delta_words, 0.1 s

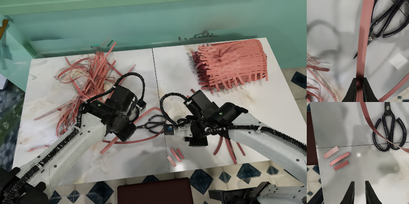R 115 683 161, -33 94 -2, -5 0 100, 18. L -102 688 193, 13 98 12, 72 -1 -69, 11. Camera 763, 0 92 40, 100 0 0

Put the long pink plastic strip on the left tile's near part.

R right 0 close 1 L left 11 up 17 near 25 tipaway 3 cw 7 tipright 3 close 11
